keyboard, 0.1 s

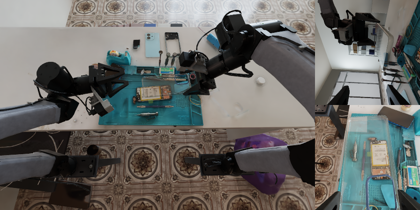R 101 430 240, -68 73 -6, -7 2 100, 80. L -109 408 240, 98 0 20, 1 100 -7, 57. Camera 607, 1 94 34, 100 -1 0

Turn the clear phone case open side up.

R> x7 L> d2 f3 s2 e1 x4
